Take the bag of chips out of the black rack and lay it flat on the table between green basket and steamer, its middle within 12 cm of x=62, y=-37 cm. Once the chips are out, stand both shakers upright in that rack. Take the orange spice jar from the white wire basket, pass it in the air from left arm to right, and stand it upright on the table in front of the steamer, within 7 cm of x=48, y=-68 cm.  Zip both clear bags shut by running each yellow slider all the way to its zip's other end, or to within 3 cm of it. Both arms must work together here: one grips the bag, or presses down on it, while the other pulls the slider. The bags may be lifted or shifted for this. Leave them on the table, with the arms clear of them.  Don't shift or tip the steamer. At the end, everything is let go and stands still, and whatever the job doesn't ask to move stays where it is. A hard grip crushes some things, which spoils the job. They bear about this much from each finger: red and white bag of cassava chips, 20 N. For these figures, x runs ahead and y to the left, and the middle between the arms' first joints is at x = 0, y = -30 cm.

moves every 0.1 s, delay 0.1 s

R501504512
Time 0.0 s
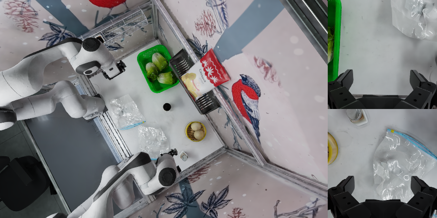C585 R506719199499600501414500449085e406634136 L426718329500600497416499445085e326635266

R501508525
R502512538500499500500
R501517550499499501500
R501520556499499503500
R501516545499499504500
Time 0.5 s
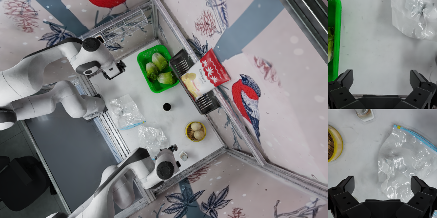C585 R506721209503600501415503447085e410633139 L426718329500600497416499445085e326635266

R502516545500500504500
R503516546500500503500
R503517551
R501514542500500503500
R500515544500500503500
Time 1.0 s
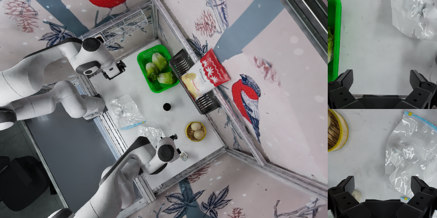C585 R507726223503600500416502445085e420629146 L426718329500600497416499445085e326635266

R501516547500500504500
R501517552500501503500
R500515543500501503500
R500517545500501503500
R501518547500500503500
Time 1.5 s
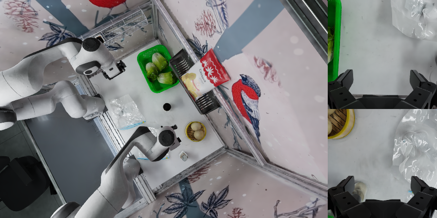C585 R508729237502600500417502444085e429627154 L426718329500600497416499445085e326635266

R502518551
R501516542
R502517544
R503518545499500502500
R504518549
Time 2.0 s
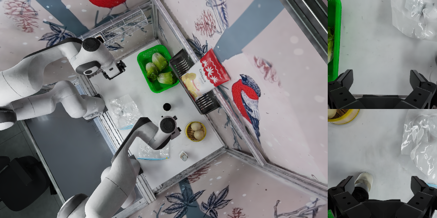C585 R508734251500600501418501443085e438627163 L426718329500600497416499445085e326635266

R504516540
R505518542498499500500
R506519543
R506520548498499499500
R505517538
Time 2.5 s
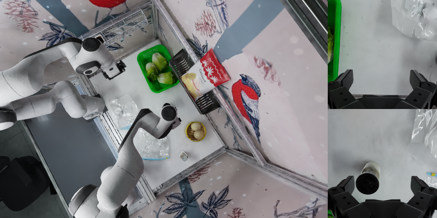C585 R508738265500600502419501442085e447629172 L426718329500600497416499445085e326635266

R505522538
R505524536498499500500
R505525535
R504521528
R503522522
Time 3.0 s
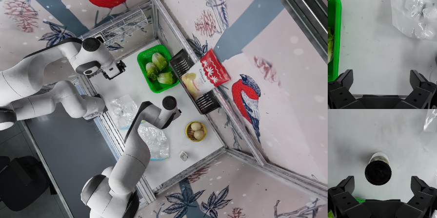C585 R509744276499600501420500441085e455633180 L426718329500600497416499445085e326635266

R503522515
R503521512
R502519510
R502517509
R502516509
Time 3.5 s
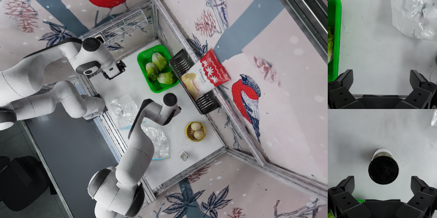C585 R509750279498600501420499440085e459635184 L426718329500600497416499445085e326635266

R502515508
R502515508
R502515508
R502513507
R502510506
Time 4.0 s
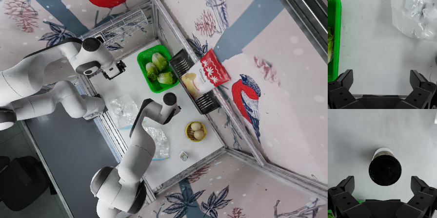C585 R509753281498600501420499440085e460636185 L426718329500600497416499445085e326635266

R502508505
R502506505
R502506505
R502506505
R502506504
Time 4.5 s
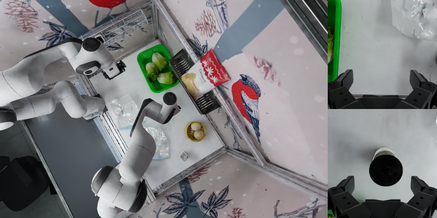C585 R509753281499600500420500441085e461637186 L426718329500600497416499445085e326635266

R502505503
R502503501
R502500500
R502499499
R501498499
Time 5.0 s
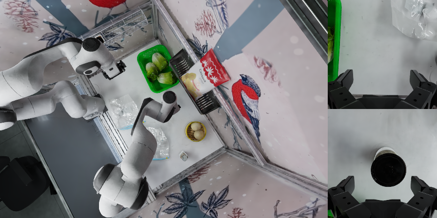C585 R510755282499600500419499441085e462638188 L426718329500600497416499445085e326635266

R499498499
R499498499
R499499499
R499499498
R499499498
R499499498
R499499498
R497501493
R494503488
R494514487
R494523488
R495530491
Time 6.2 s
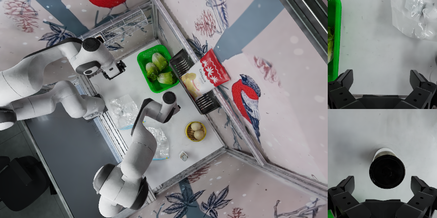C585 R509758281499600500419499441085e462638188 L426718329500600497416499445085e326635266

R497533494
R498531498
R499528500
R499522501
R500517501
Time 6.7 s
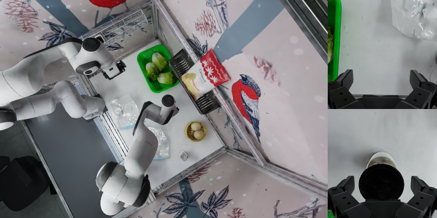C585 R508767279500600499420499441085e464640190 L426718329500600497416499445085e326635266

R500511501
R500507501
R500505501
R499504501
R499504501
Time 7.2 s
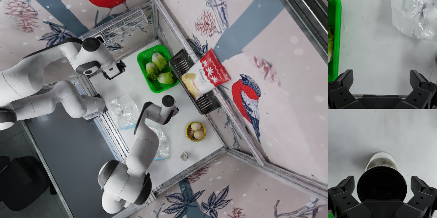C585 R508769279500600500419500441085e465641191 L426718329500600497416499445085e326635266

R499504500
R500503500500500500460
R500501500500500500460
R500500500500500500460
R500499500500500500460
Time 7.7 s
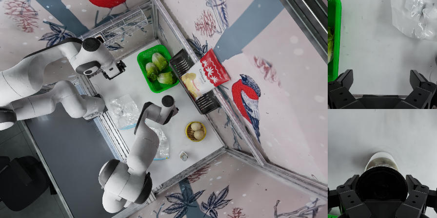C585 R508770279500600500419500441059e465641191 L426718329500600497416499445085e326635266

R500499500500500500460
R500499500500500500460
R500499500500500500460
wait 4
R500487500
R500476499
R502468492
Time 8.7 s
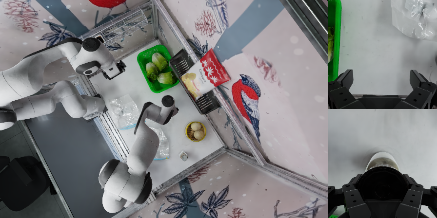C585 R508769279500600500419500441059e465640190 L426718329500600497416499445085e326635266

R504461485
R508465472
R511474459
R511483452
R510489447501499503490
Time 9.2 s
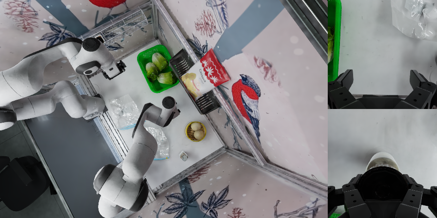C585 R512762272502600498419501442059e461637185 L426718329500600497416499445085e326635266

R509491447501499503490
R509491449502498502490
R505490463503498502490
R505489463504498502490
R505489462504499502490
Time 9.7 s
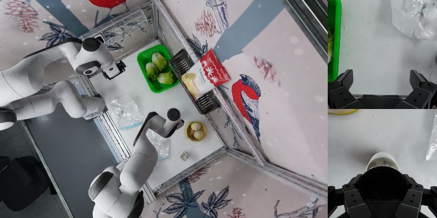C585 R518762255501600497419499442059e458633178 L426718329500600497416499445085e326635266

R508490457504499502490
R506490465503499502490
R507490463503499501490
R507490462503498501490
R508490457504498501490
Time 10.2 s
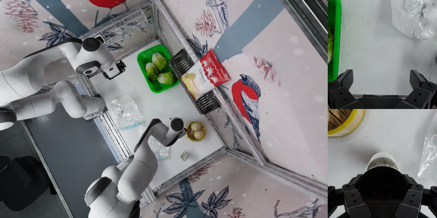C585 R522762242501600496419499442059e456631173 L426718329500600497416499445085e326635266

R509491453504499502490
R510491451504499501490
R507490460504499501490
R505496467504499501490
R503500474504499501490
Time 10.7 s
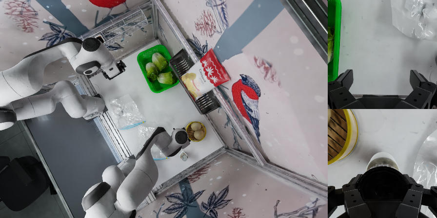C585 R527762225501600496419498442059e453629168 L426718329500600497416499445085e326635266

R501501482504498501490
R499505489504498501490
R499507495504498501490
R498508499504499501490
R499509501503499501490
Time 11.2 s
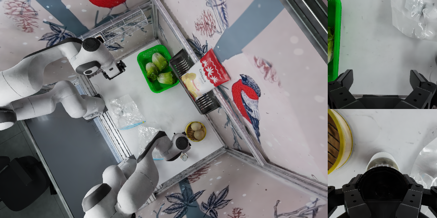C585 R527765220501600497419499441059e453629167 L426718329500600497416499445085e326635266

R500509501503499501490
R501509502503499501490
R502509502503499501490
R502509502503499501490
R502508501
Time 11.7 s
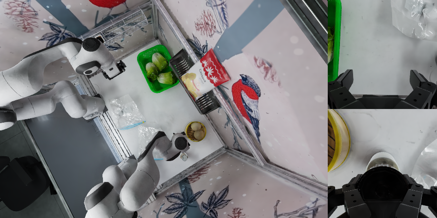C585 R527768220501600498419500441059e455630168 L426718329500600497416499445085e326635266

R502505501
R502502500
R502501500
hold
hold
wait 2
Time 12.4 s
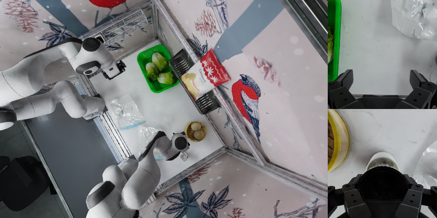C585 R527769220501600499419500441059e456630169 L426718329500600497416499445085e326635266

hold
hold
R499500502
R498500502
R498500502
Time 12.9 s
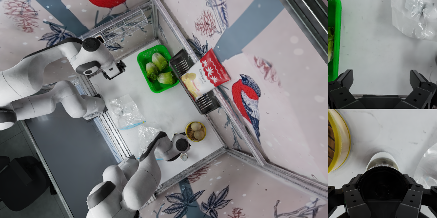C585 R528769220500600500419500441059e456630168 L426718329500600497416499445085e326635266

R499500502
hold
hold
hold
hold
R500500500499500501526
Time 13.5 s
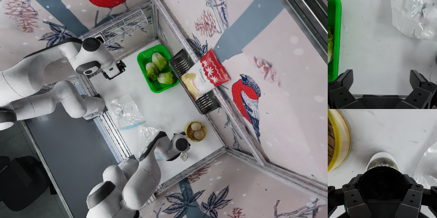C585 R527769221500600500420500441059e456630169 L426718329500600497416499445085e326635266

R500500500499500501526
R500500500499500501526
R500500500499500501521
R500500500499500501509
hold
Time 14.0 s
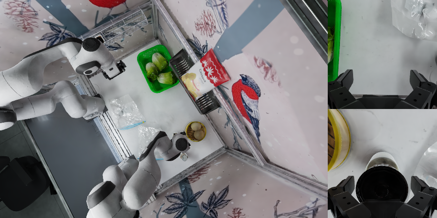C585 R527769221500600500420500440085e456630169 L426718329500600497416499445085e326635266

hold
hold
hold
hold
hold
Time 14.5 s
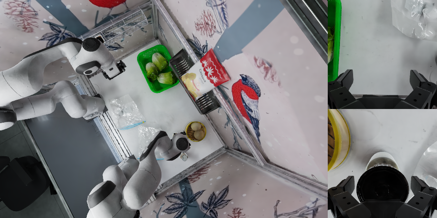C585 R527770221499600500420499440085e456630168 L426718329500600497416499445085e326635266

hold
R500486499
R500472499
R500458500 L508497499500500498500
R499446499 L516494498500501496500
R497440499 L523491496500501494500
R495451498502500498500 L521493495500501495500
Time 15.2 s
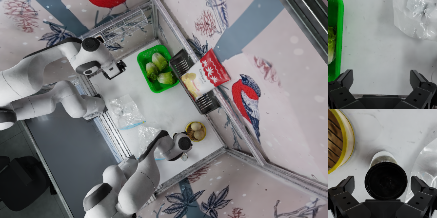C585 R529759221498600498420498441085e452629166 L428716329503600499416502446085e326635266

R495454503504500497500 L530491492499502492500
R495457507506499497500 L539488491499502490500
R495455511507499497500 L548486490499502488500
R495463509506499497500 L540489491499502492500
R496462515508498496500 L542490492499502492500
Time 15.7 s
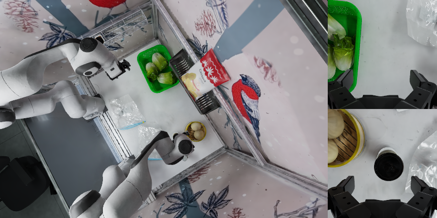C585 R530743224502600503419503441085e442627161 L439711327516599500416514448085e326634268

R497462521510498495500 L545490492498502491500
R497459526513498494500 L551488492498502489500
R497466522511498495500 L543491493498502492500
R499465522512498494500 L544490492499502492500
R500464524512498493500 L546489492499503491500
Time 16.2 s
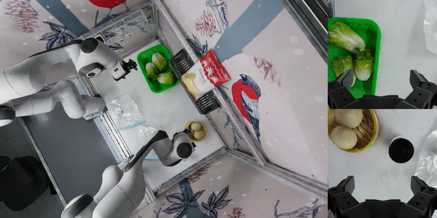C585 R531731232507599514420514442085e437627158 L452706325528596501417524450085e329633271

R502460527514498492500 L551487491499503489500
R500467522512498494500 L543491492498503492500
R500465522512498494500 L544491492499503492500
R501463522513499493500 L546490493499503491500
R503459526514499492500 L552487492499504489500
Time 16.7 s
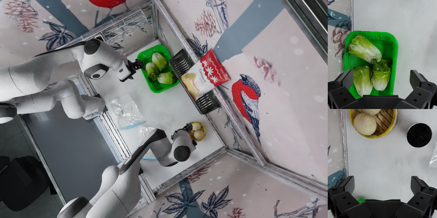C585 R532720242513595528422528444085e434626156 L466701323540592501420535452085e333631274

R501466520512499493500 L543491493499504491500
R501465521512498493500 L545491493499504491500
R501463522513498493500 L547490493499503490500
R503459525514498493500 L552487493499504489500
R501466519512499494500 L543491494499503491500
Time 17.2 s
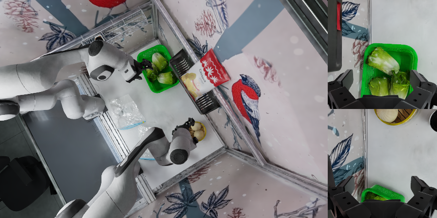C585 R534708252520589541425541448085e432627154 L481695321552585500424546454085e339629278

R503466520512499493500 L545491495500503491500
R506465522513499492500 L548490497501503490500
R508463525514498491500 L553488497501504488500
R506470519511498493500 L543492497500503491500
R510473520510498493500 L545494500501503492500
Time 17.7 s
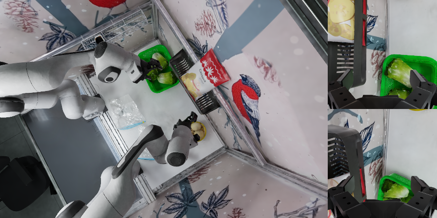C585 R537696261527580553430554454085e433627154 L495690320563578500430557457085e347627281

R516475523510499492500 L548494504502503491500
R521474528511499491500 L553491506502503489500
R518481523509499493500 L543495505501502491500
R524486525508499492500 L545497509502502492500
R530488526508499491500 L547497513504501491500
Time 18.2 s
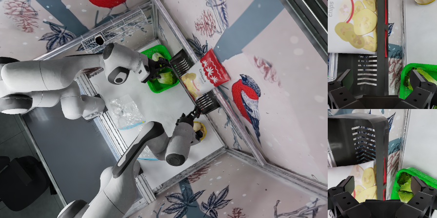C585 R541688269532572562435564459085e436627156 L508686321571570501436566461085e357626285

R535488528508500489500 L550495516505501490500
R530490523506500491500 L543497514504501492500
R529492522505500492500 L540500513504501493500
R526492519505500492500 L536500513503501494500
R524491516505500492500 L532499512503501494500
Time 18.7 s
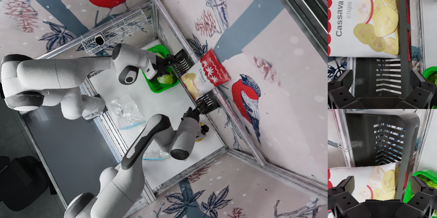C585 R551685277538564567441573464085e443627163 L521684325578562504443574465085e367627287

R522492514504500493500 L529499511503500495500
R518493511504501494500 L526499509503500495500
R516493509503501494500 L522500507502500496500
R514493507503501495500 L520501506502500496500
R512493506503501495500 L518501506502500497500
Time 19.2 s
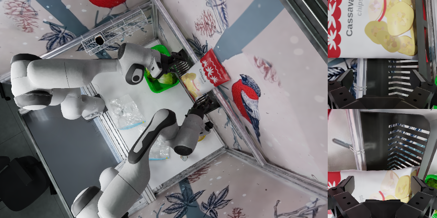C585 R556685282541559569445577466085e447628167 L527683328581558505447578467085e373628288

R512493506503501495500 L518501506502500497500
R512493505502501495500 L518502506502500497500
R510494504502501495500 L516502505
R508495502501501496500 L513503504
R506495500501501497500 L511503503
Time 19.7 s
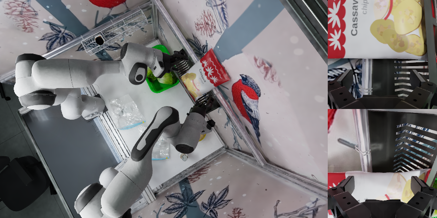C585 R559684284542557570448579468085e449629170 L530682330583556506448580469085e376629289

R505495499501501497500 L509503502
R504495498501501497500 L508503502
R504495498501501497500 L507503501
R503496499 L507503501
R501497499 L505502501
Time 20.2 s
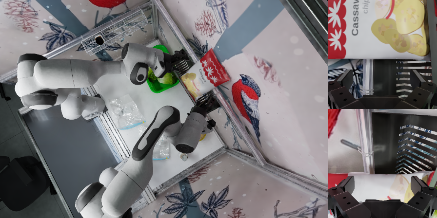C585 R560683284544556571449580468085e450629170 L532683330583555506449580469085e378629289

L503501501
hold
hold
L498499500
L498499499
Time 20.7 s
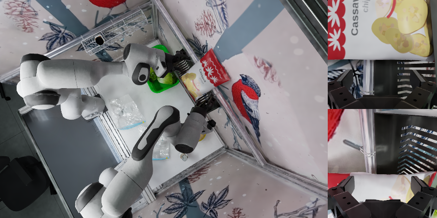C585 R560683284544555571449580469085e450629171 L533683331583555507449580469085e380630289

L498499499
L498499499
L498499499
L498499499
L498499499
L498499499
R507505502 L506504502
R514510505500501500500 L513509505500501500500
R522516509500502500500 L523515508500502500500
R528519512 L532520511
R529519514 L534521512500502501500
R528517513500502500500 L533520513
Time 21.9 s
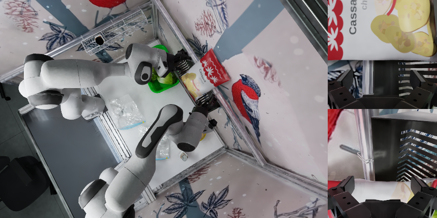C585 R565687285545555570449580469085e453631174 L537686332583555506449581470085e384631290

R523513511 L527517512
R519509509 L522512511
R514504506 L515507508
R510500503 L510504505
R507498501 L507502504
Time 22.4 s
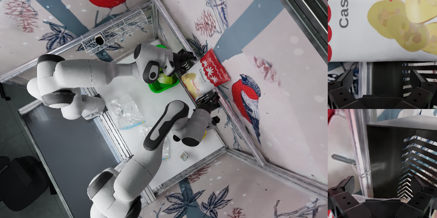C585 R570692288546556569448580470085e457633179 L543691335583555506449581470085e391634291

R505498501 L505502503
R503499504 L507503499
R501500508 L510504496
R500501512 L512505492
R498502515 L514505490
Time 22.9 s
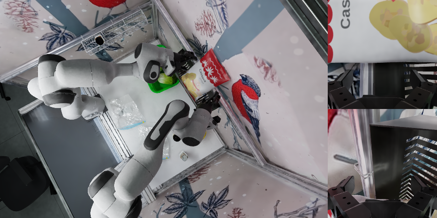C585 R570691289546555570449580470085e458633179 L544690334583555505449581471085e392634291

R496502517 L514505489
R495502518 L513504488
R494501517 L512503489
R495501516 L511502489
R496496512500501499500 L509497492501499498500
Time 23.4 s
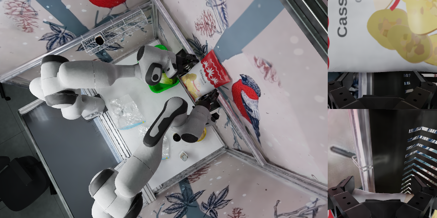C585 R569691293546555570449581470085e458634181 L547691331583555504448580471085e394635291

R495490512502500497500 L507492492502499496500
R496480512504499493500 L507482492504498492500
R496472512506497490500 L507474493506498489500
R496462512506496490500 L506463492506499489500
R496454511506496491500 L506455492505500490500
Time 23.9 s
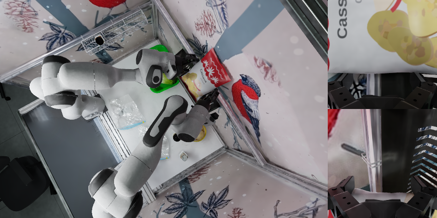C585 R569686294551548571456586474085e458634181 L547686331587547510456586474085e394635290

R495446510504497495500 L505447491502501494500
R492441509503497497500 L502441490501501496500
R487442507502497500500 L497442488
R482447504501497502500 L492447485498502500500
R471462496498497506500 L481463477496502504500
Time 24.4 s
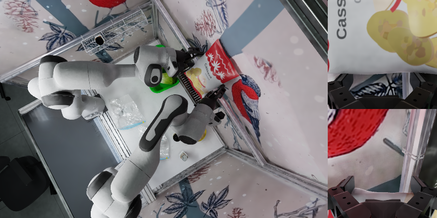C585 R571667295554541574463590477085e456632178 L549667332590541513462590477085e390634290

R462476490496498509500 L471477471494502507500
R451493482495498511500 L461493464492502510500
R443505477494498513500 L453505459492502512500
R445510478494498512500 L455510460492501511500
R443512476493498512500 L452512459492501511500
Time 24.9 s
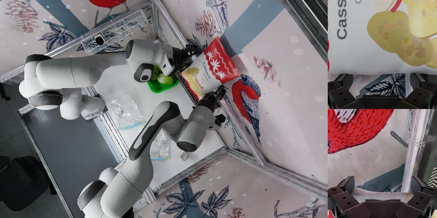C585 R562661289549549572455585473085e449629170 L541661325586550510455585472085e380630289

R442513475493499512500 L451513458492501511500
R447512478493499511500 L456511461493501509500
R446512475493499511500 L454510459493501510500
R445512473492499511500 L453510458493501510500
R449511476493500510500 L457509461494501509500
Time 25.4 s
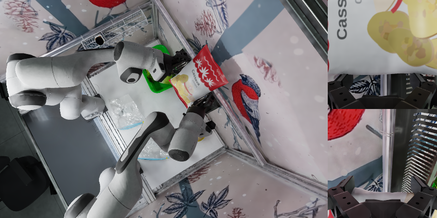C585 R549663280541559570446577467085e441627159 L527664317580560505445576466085e367627288

R447513475492500510500 L456511460494500510500
R446516475492501511500 L454513460494500510500
R453516479493501509500 L461513465496500509500
R453520478492501510500 L461517465495499509500
R452525477492501510500 L461522464495499510500
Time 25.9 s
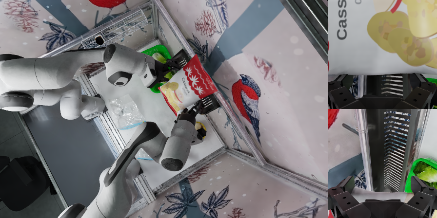C585 R537666272534567566438569463085e432627151 L515667308573568499437568462085e356626287

R460523483492501509500 L468519469496499508500
R461528482492501509500 L470524469496499509500
R462533481492501509500 L470529468496499509500
R468528485493501507500 L476524473497499508500
R469533485493501508500 L478530472497499508500
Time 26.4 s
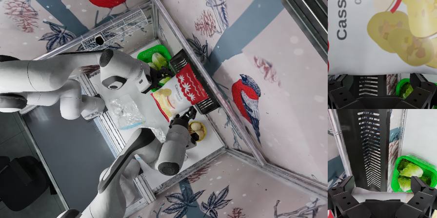C585 R529675265526574562431559458085e428627146 L507676301566575495430558458085e351626286

R470538484492501508500 L479534472496499508500
R473533487493501508500 L482529474496499507500
R476538487493501508500 L484534474496499507500
R478542486493501508500 L487537473495499507500
R480538487494501508500 L489534474495499506500
